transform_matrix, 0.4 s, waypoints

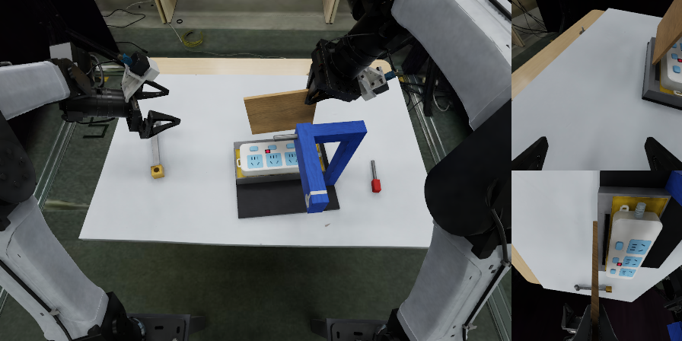R 417 -93 187, 7 41 -91, -99 -10 -13, 6. L 459 212 110, 37 -79 -49, -90 -43 0, 94. Camera 58 1 574, 46 2 -89, 2 -100 -1
right matrix: 0.145 -0.987 0.074 0.417 -0.906 -0.102 0.410 -0.093 -0.397 -0.126 -0.909 0.187; gripper: 0.006
left matrix: 0.207 -0.904 0.373 0.459 -0.446 -0.427 -0.787 0.212 0.871 -0.003 -0.491 0.110; gripper: 0.094

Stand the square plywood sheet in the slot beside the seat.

right matrix: 0.126 -0.991 0.036 0.411 -0.907 -0.100 0.408 -0.088 -0.401 -0.084 -0.912 0.180; gripper: 0.000
left gripper: 0.095
